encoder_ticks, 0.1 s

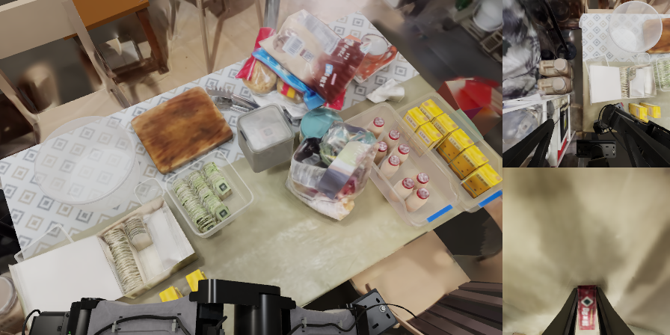R joints 61 130 102 -57 -5 -54, 202 166 14, -4 11 -99, 90 43 1, 25. L joints 13 78 100 -84 6 12, 280 291 306, 47 1 -88, 1 -100 -1, 92. Camera 76 -56 828, 38 -21 -90, -48 -88 0
2747,3526,3206,1401,1997,1432,25,2199,2931,3185,1090,2121,2180,92

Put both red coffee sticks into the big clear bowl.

2747,3483,3192,1397,1999,1426,0,2199,2931,3185,1090,2121,2180,92
